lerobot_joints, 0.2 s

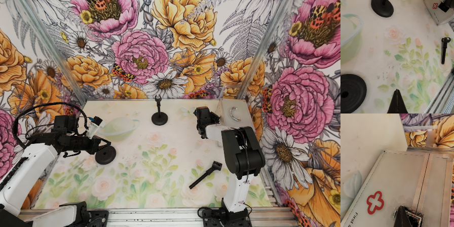R joints 11 111 63 7 47 -57, 476 -343 109, 63 -64 -44, 31 -31 90, 0. L joints 5 71 56 -53 40 23, 269 221 192, 36 -62 -70, -53 -75 39, 0. Camera -68 -61 797, 65 -1 -76, -1 -100 0
{"right_j1.pos": 10.9, "right_j2.pos": 111.4, "right_j3.pos": 62.7, "right_j4.pos": 6.8, "right_j5.pos": 47.5, "right_j6.pos": -56.8, "right_grip.pos": 0, "left_j1.pos": 5.4, "left_j2.pos": 70.5, "left_j3.pos": 56.3, "left_j4.pos": -53.3, "left_j5.pos": 40.0, "left_j6.pos": 22.9, "left_grip.pos": 0}

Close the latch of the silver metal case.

{"right_j1.pos": 12.0, "right_j2.pos": 111.7, "right_j3.pos": 62.9, "right_j4.pos": 5.3, "right_j5.pos": 48.6, "right_j6.pos": -55.1, "right_grip.pos": 0, "left_j1.pos": 5.4, "left_j2.pos": 70.5, "left_j3.pos": 56.3, "left_j4.pos": -53.3, "left_j5.pos": 40.0, "left_j6.pos": 22.9, "left_grip.pos": 0}
